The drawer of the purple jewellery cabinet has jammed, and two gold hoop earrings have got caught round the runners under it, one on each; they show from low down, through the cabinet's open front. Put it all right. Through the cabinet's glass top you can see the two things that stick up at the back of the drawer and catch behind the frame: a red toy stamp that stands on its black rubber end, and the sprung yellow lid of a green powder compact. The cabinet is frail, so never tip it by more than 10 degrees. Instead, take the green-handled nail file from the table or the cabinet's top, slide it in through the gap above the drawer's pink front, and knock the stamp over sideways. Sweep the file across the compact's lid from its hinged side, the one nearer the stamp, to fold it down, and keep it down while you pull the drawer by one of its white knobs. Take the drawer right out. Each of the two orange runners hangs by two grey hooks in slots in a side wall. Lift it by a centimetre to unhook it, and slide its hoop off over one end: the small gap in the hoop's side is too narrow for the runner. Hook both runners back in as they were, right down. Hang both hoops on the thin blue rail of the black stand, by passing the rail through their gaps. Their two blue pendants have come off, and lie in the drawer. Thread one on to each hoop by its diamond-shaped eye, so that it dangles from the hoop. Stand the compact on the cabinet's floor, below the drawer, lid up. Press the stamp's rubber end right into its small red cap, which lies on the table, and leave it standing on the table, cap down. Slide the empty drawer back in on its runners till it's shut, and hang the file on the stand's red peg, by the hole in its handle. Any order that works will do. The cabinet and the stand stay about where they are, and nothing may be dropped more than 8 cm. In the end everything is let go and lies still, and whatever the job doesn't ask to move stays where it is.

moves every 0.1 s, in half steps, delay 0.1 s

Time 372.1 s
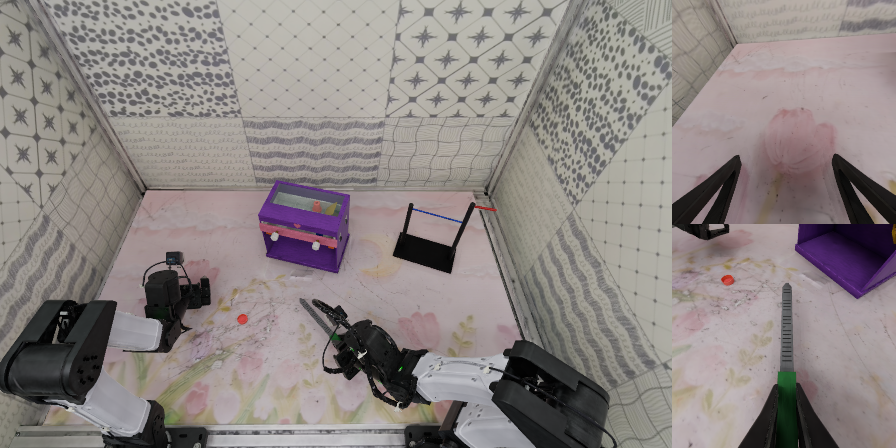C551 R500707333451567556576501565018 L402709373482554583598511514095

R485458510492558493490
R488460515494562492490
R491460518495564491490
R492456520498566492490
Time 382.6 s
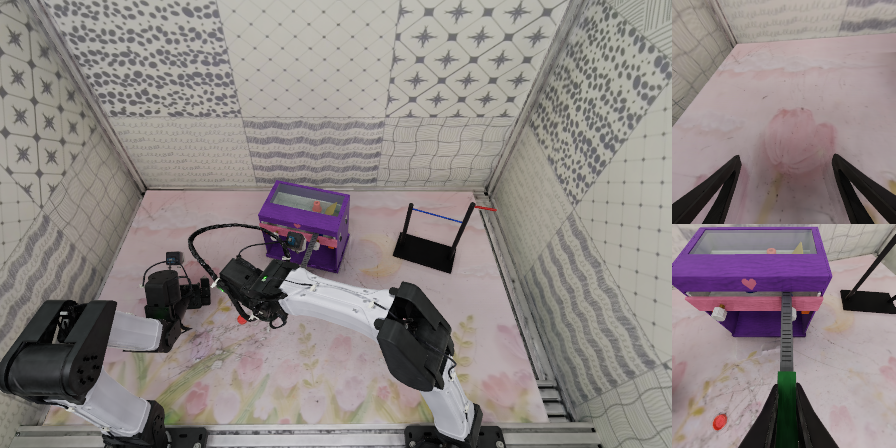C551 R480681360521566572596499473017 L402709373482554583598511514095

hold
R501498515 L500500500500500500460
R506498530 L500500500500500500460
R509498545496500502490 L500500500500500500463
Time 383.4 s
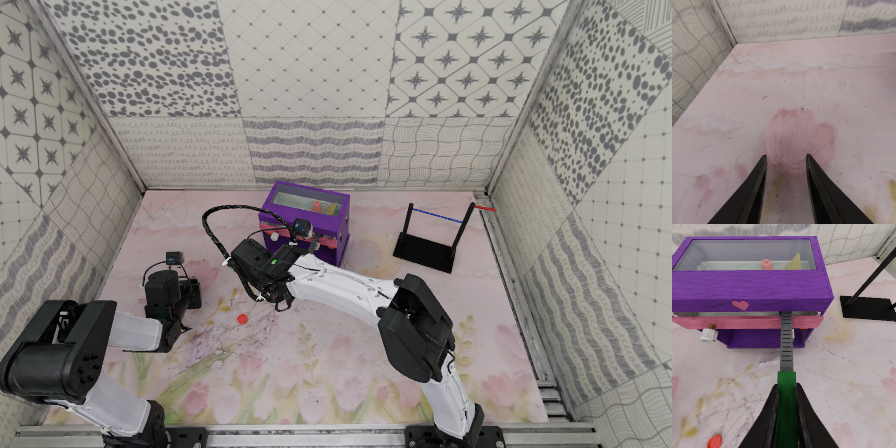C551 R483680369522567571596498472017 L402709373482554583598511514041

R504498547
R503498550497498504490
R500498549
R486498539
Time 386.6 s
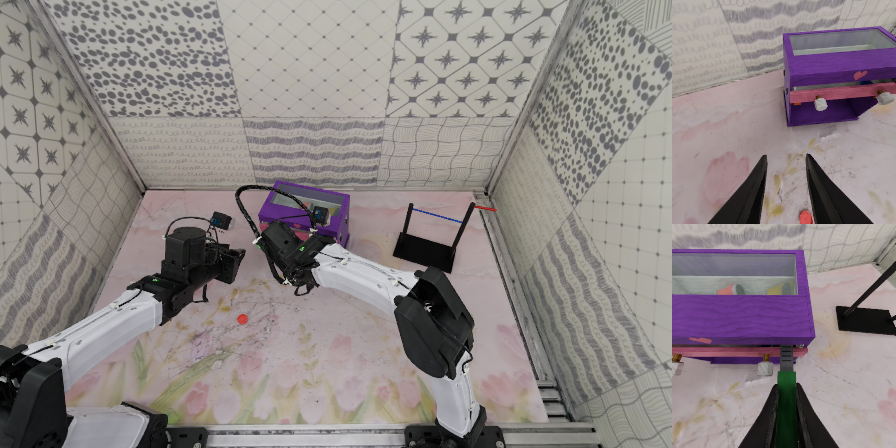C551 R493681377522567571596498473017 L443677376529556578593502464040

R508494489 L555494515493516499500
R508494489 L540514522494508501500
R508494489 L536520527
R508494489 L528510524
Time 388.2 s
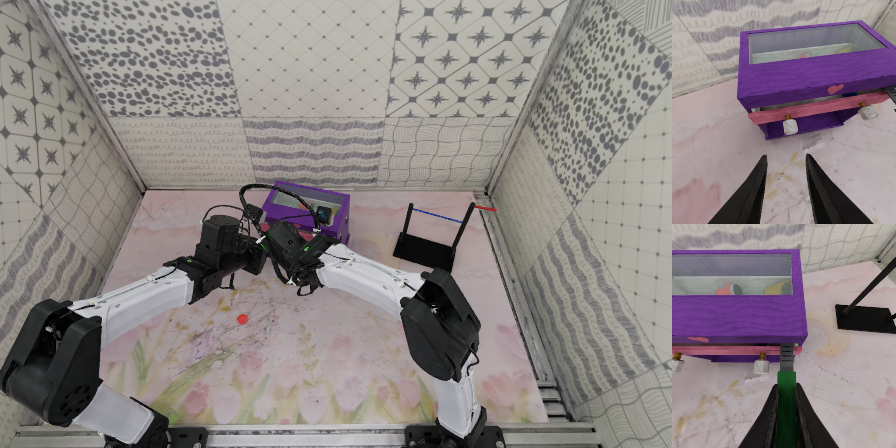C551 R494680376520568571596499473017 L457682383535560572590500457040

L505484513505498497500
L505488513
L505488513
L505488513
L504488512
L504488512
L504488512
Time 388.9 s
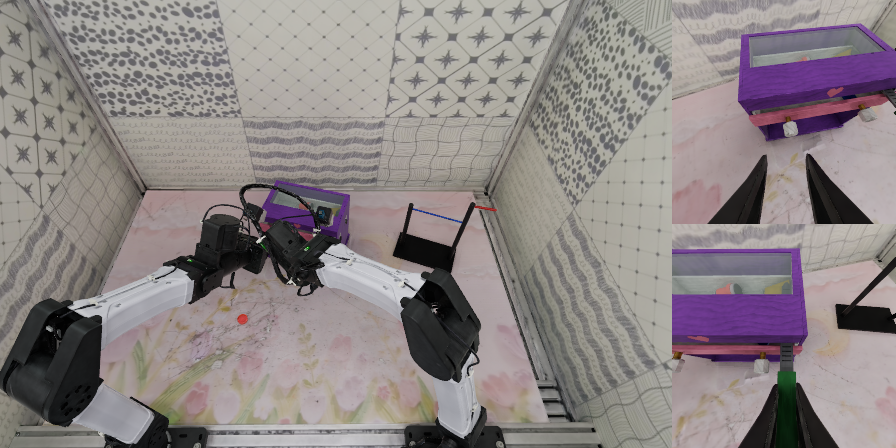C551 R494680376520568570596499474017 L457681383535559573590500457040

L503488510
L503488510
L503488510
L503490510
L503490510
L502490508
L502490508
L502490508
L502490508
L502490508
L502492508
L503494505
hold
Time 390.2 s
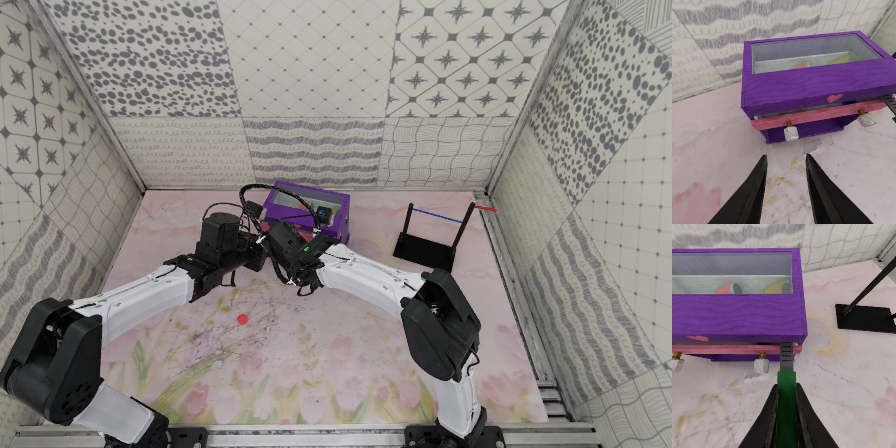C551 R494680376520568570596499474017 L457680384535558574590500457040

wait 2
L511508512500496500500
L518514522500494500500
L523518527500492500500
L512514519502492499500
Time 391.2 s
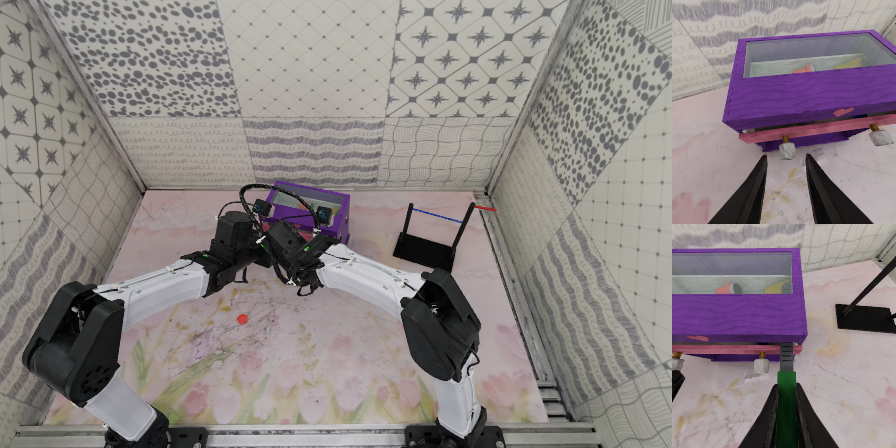C551 R494680376520568570596499474017 L461683389532557576592500462040

L506508512502496499500
L506506512
L507508514500496500500
L504506512
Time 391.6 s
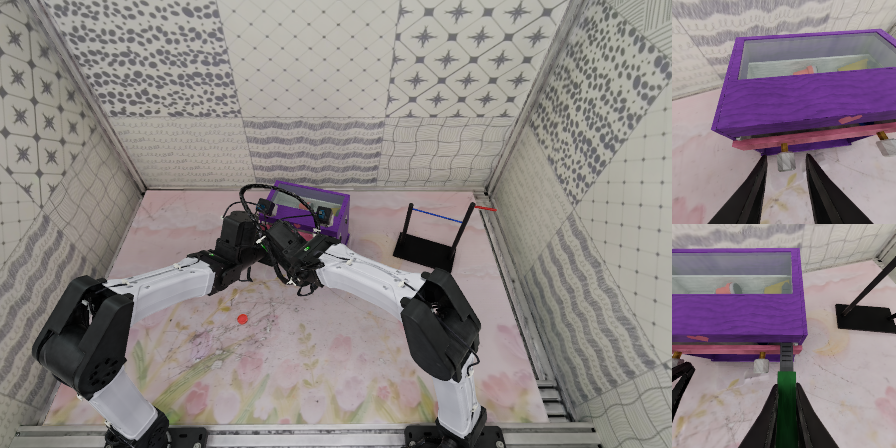C551 R494680376520568570596499474017 L463685391530557576593500463040

L501502506
hold
hold
hold
L500502500500498500460
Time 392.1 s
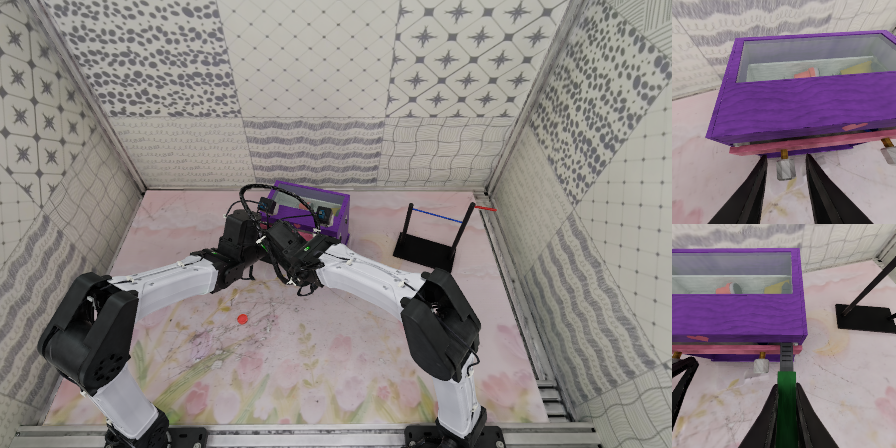C551 R494680376520568570596499474017 L463685392530557577593500464040

L500502500500500500460
L500502500500500500482
L500502500500500500483
L499502498500500500483
L499502498500500500483
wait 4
R498500492 L498502492
R495500485 L496502484
R496500479 L494502476
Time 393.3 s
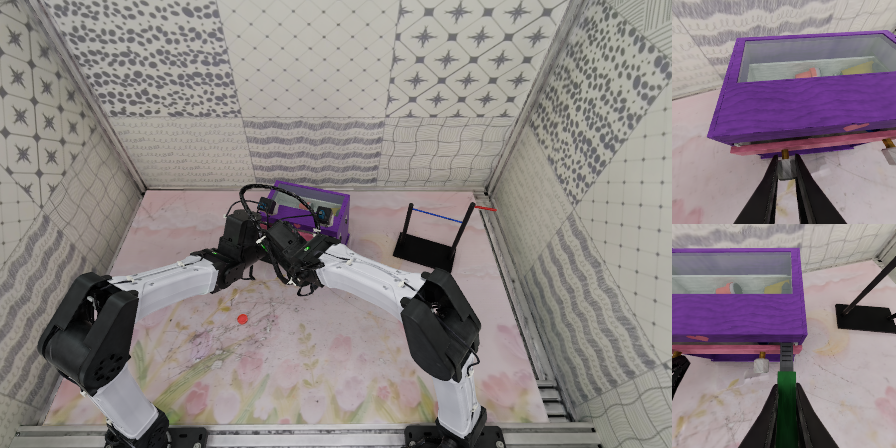C551 R494680376520568570596499473017 L463685392529557577593500464018

R494498474 L492502471
R492500471 L491502464
R492500471 L490502462
R492502471 L490502462
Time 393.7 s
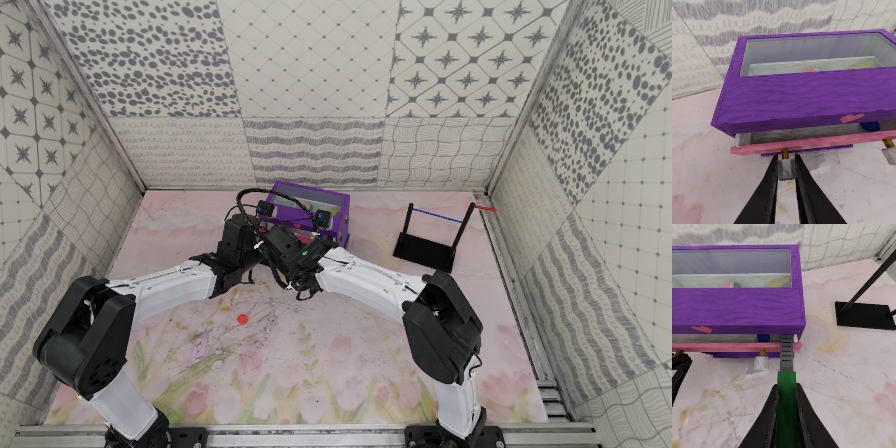C551 R493680373520568570596500474017 L462685390529556578594500465018

R494502471 L490502462
R494500471 L491502464
R495500473 L491502464
R498500479 L493502468
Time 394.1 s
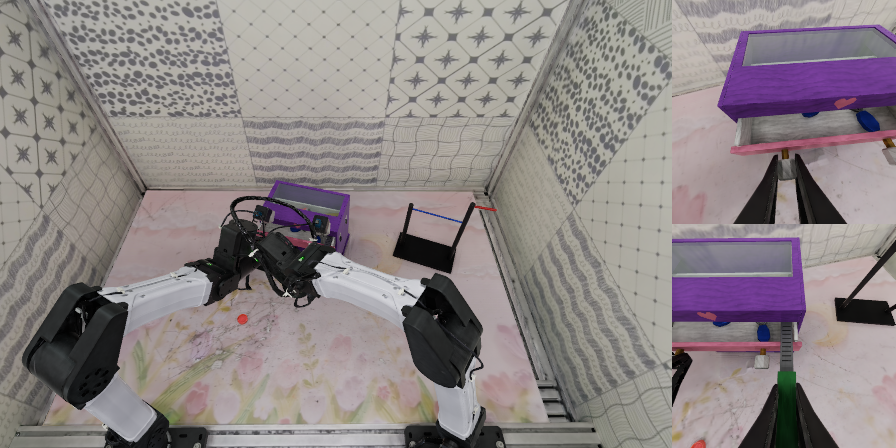C551 R492680369519568570597500474017 L461685386529556578594500465018

R498500479 L493502468
R498500479 L494500470
R496500479 L494502470
R499500485 L494500476
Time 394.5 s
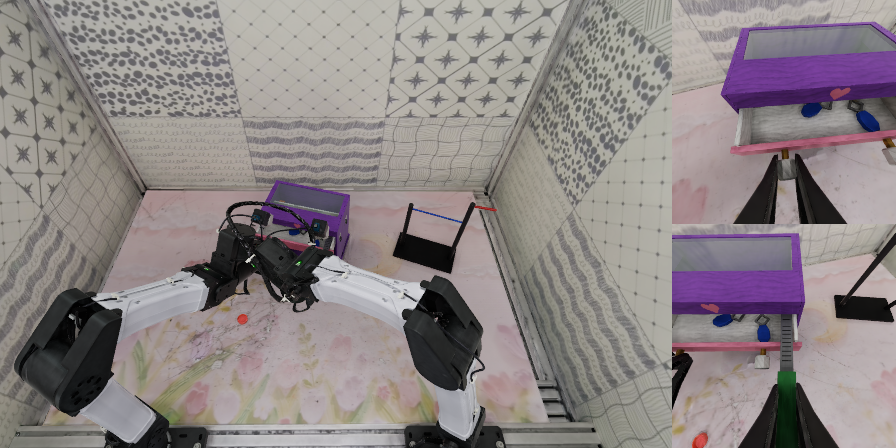C551 R491680367519569570596500474017 L460685384529556578594500465018

R501500488 L495500480
R501500493 L496500484
R501500493 L496500484
R501500493 L496500484
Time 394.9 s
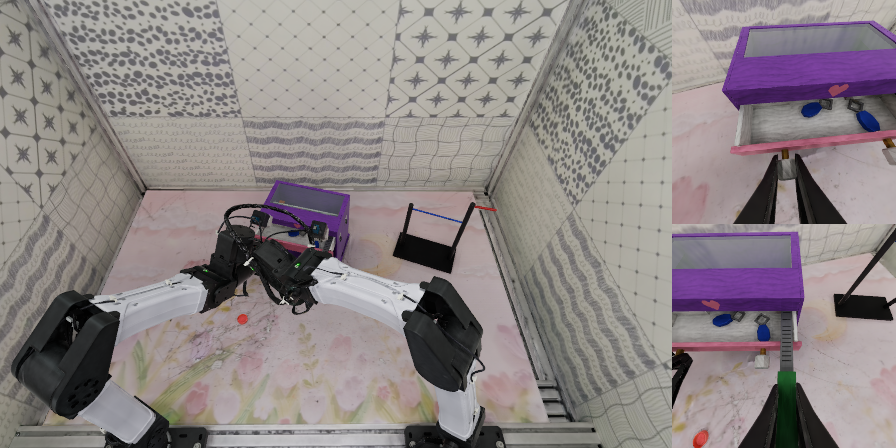C551 R491680366520569570596500473017 L460685383529556578594500465018

R501498493 L496500484
R502500495 L496500484
R502500495 L497500486
R500500496 L499502489
R500500496 L500502496
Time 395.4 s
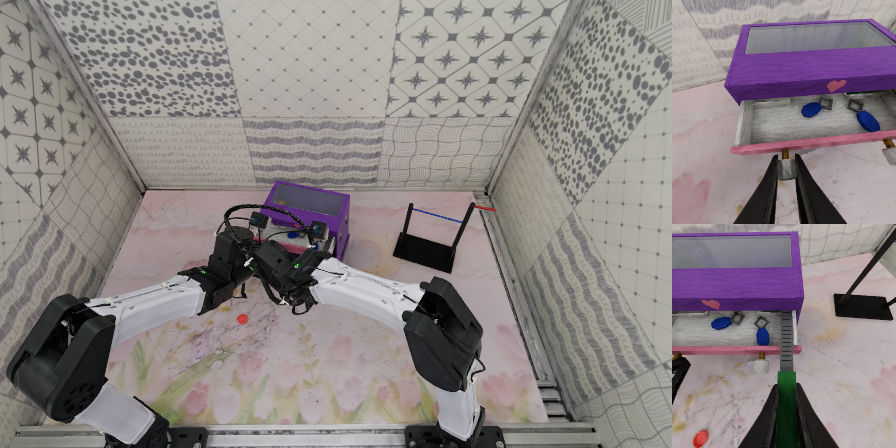C551 R491680366520569570596500473017 L460685382529557577594500465018

R500500496
R500498496
R500498496
R500498496
R500498496
R501498497
R501500497
hold
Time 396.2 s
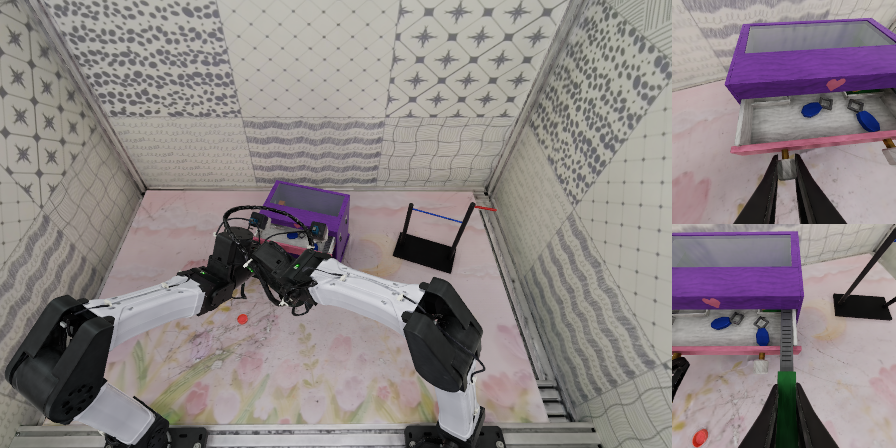C551 R491680365520568570596499473017 L460685381529557577594500465018

hold
R495500478
R488500454
R483500435
R482500424
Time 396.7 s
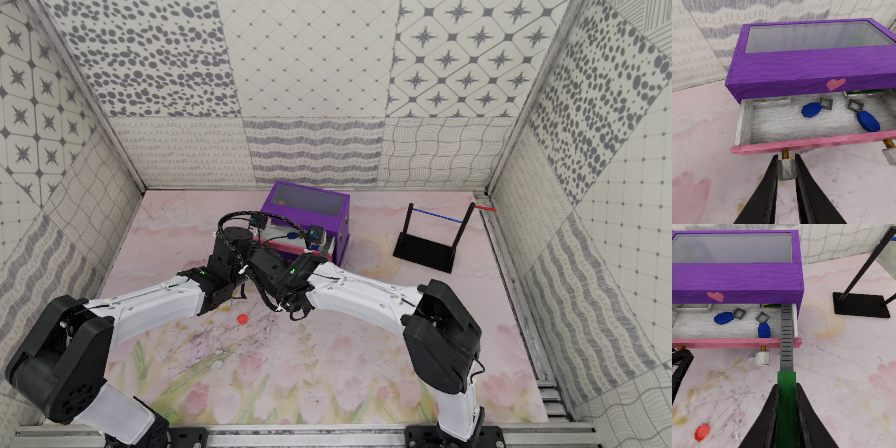C551 R489680362520568571597499474017 L460685381529557577594500465018

R486502424
R490502427
R510478436500506500490
R530454444501506502490
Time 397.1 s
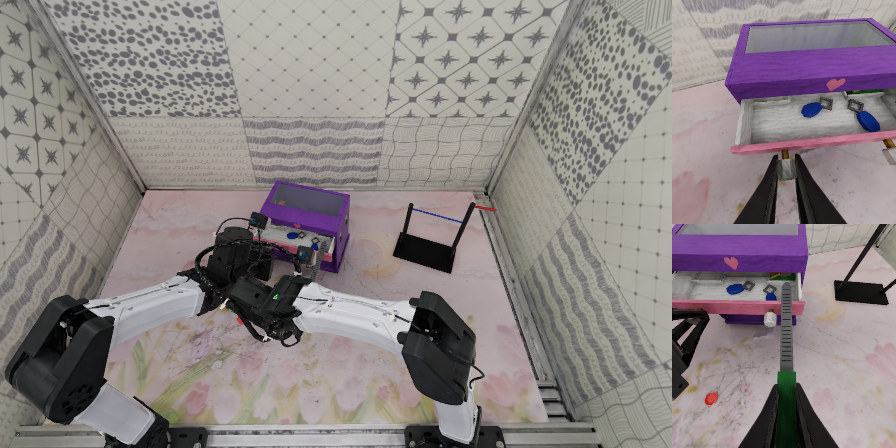C551 R485681349518569570597499476017 L460685381529557577594500465018

R535446462503506501490
R554448466503506501490
R568462466
R582472463
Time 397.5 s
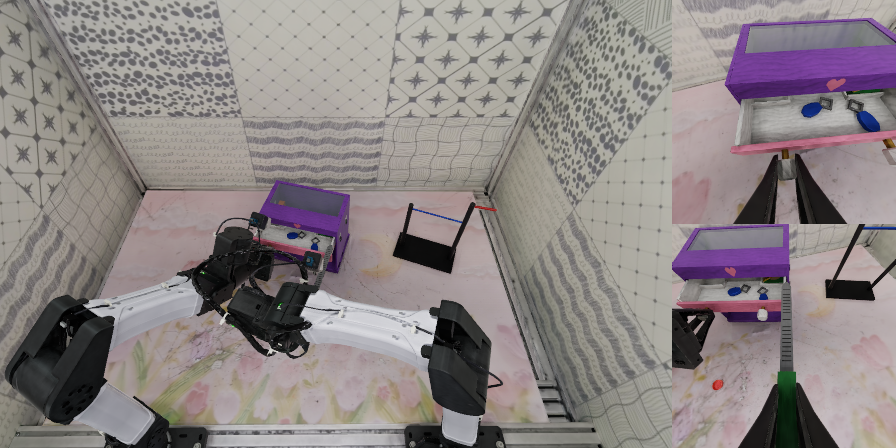C551 R490673341517569570597502474017 L460685381529557577594500465018

R561482474
R560482476 L497502490
R562488473 L495500480
R578490465 L493500472
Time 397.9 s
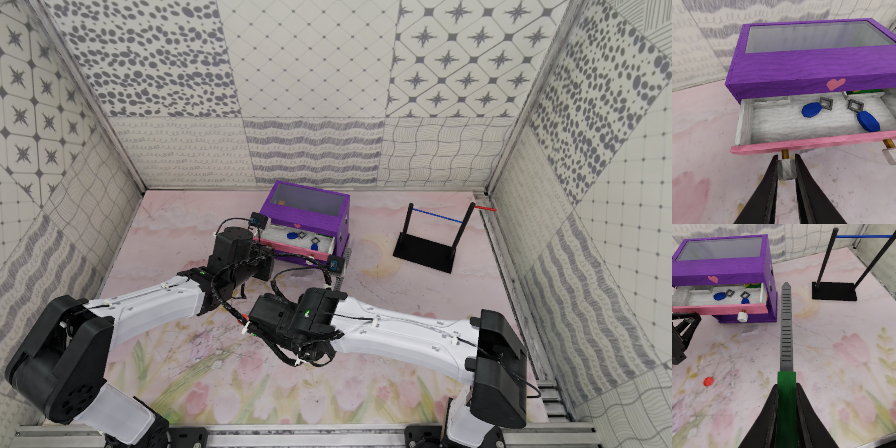C551 R500669336518569570596502473017 L459685381529557577594500465018

R559486475 L494500476
R560484476 L494500471
R563488475 L492500466
R553496480501500493490 L487500457
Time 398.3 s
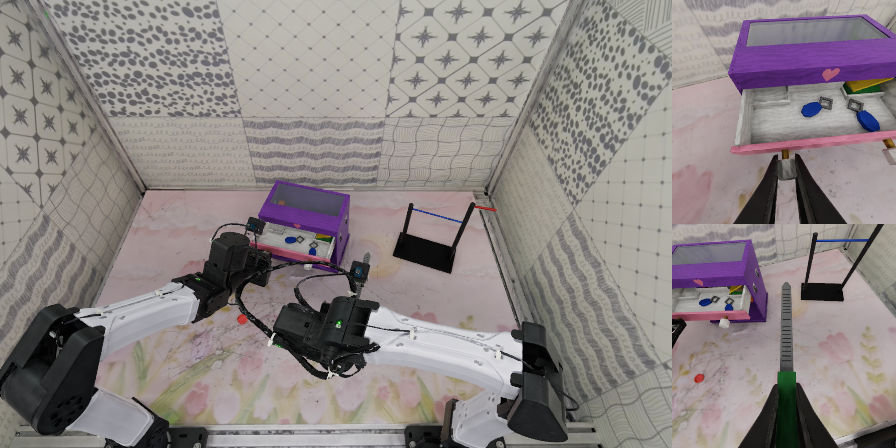C551 R510667332518569570596503473017 L458685377529557577593500464018

R532496488 L487498457
R511500499 L488494459
R503506501501500493490 L489492461
R501506502501498493490 L488488463
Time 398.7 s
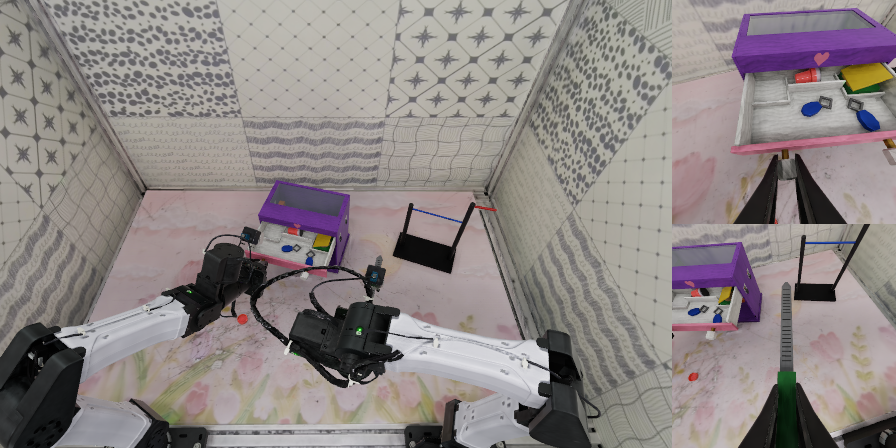C551 R515665329517569570596504473017 L456685370529557577593501464018

R501506502501498493490 L488486463
R501506502501498493490 L487486462
R501506502501498493490 L488482463503496496490
R501506502501498493490 L490468467510494493490
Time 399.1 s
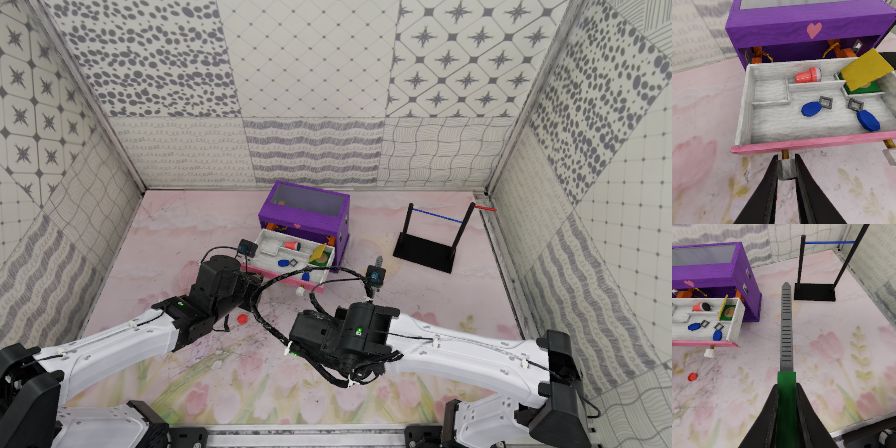C551 R515666329518569570596503473017 L454688361529562573592502461018

R501504502501500493490 L489458470514492488490
R499504503 L494464470514492488490
R499504503 L499472471514494488490
R499504503 L511484478513494491490
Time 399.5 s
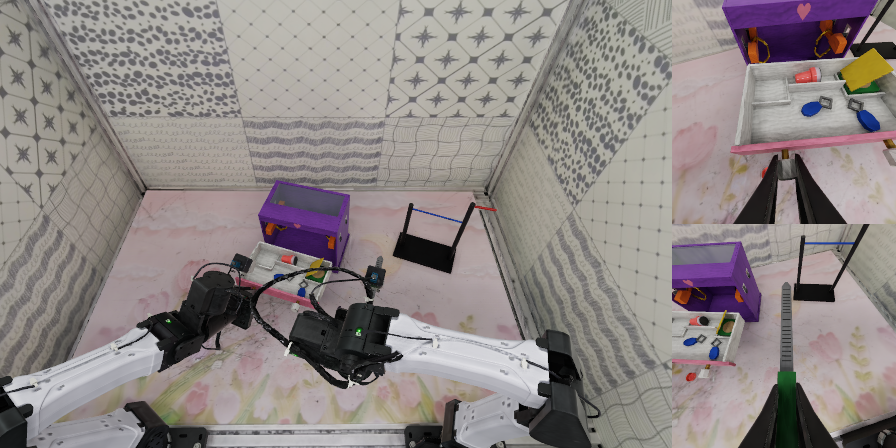C551 R516666329518569570596503473017 L453688352530563572592501460018

R499504503 L521492485513496491490
R499504503 L529496492514496488490
R497504504 L533494499515496486490
R499504503 L538490505519496484490
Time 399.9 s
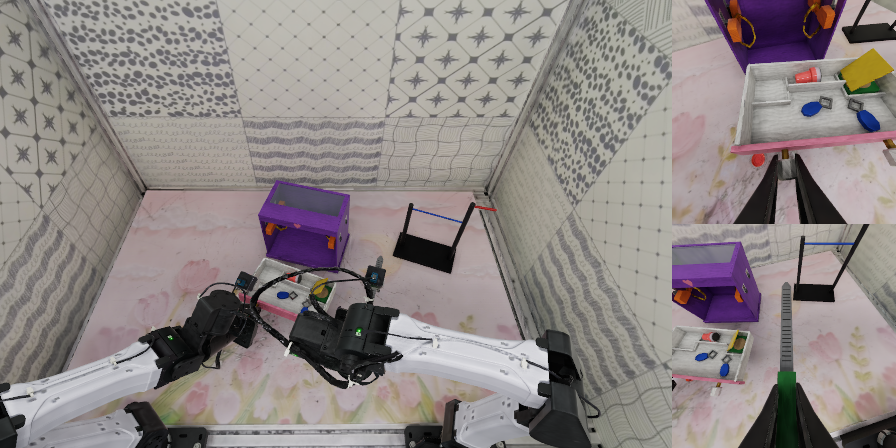C551 R516666329518569570596502473017 L455694344532565569590503456018

R499504503 L545486509518496482490
L536474518520494481490
L532470519520492481490
L533468521521492480490
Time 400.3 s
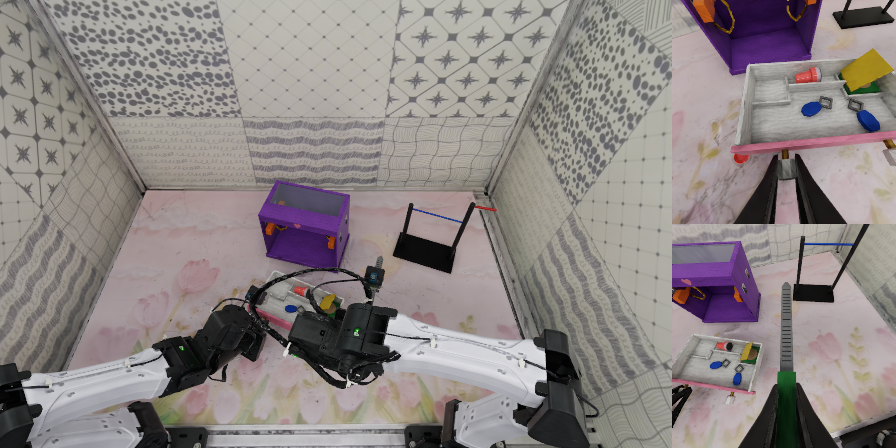C551 R516666329519569570596502473017 L459700340534566567588503452018

L534472519520492481490
L528470520518492482490
L525468523517490480490
L523464524517490480490
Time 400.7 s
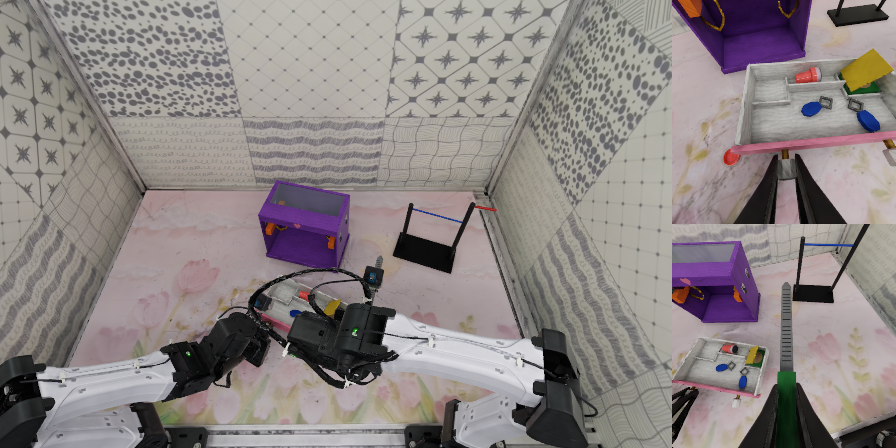C551 R516666329519568570596501473017 L461702338535565567587503451018

L527468522516492483490
L525470519516492483490
L525472519516492483490
L523470520516492483490
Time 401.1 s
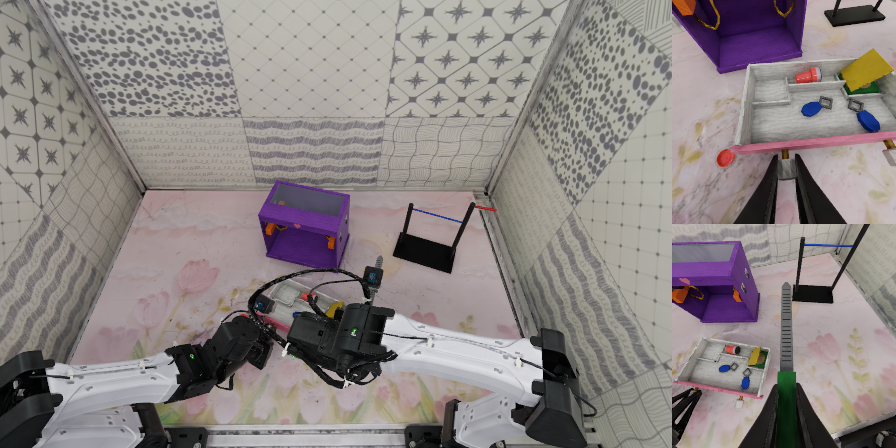C551 R516666329520568570596500473017 L463704337536565567587503450018

L521466523516492483490
L520460526515490481490
L519458529515490481490
L516460528516490483490
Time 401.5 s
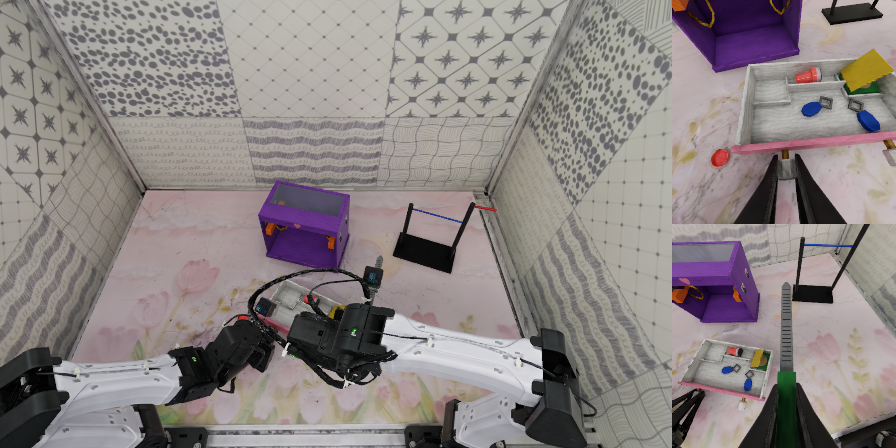C551 R516666329520568570596500473017 L464705337537564567586503449018

L516460528514490484490
L515462526514490484490
L515462526514490484490
L515462526514490484490
L515462526514490484490
L515462526514490484490
L515462526514490484490
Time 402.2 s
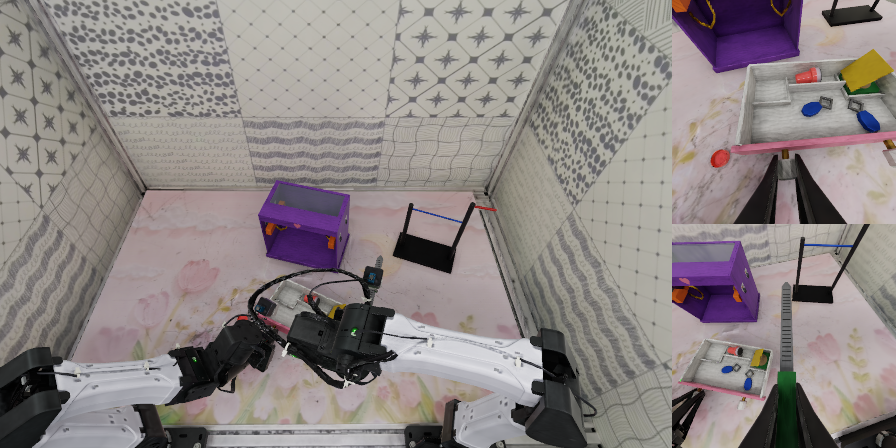C551 R516666329520568570596500473017 L464704337537564568587503450018

L514464524512492485490
L514468520512494487490
L513472516508498489490
L511478512507498492490
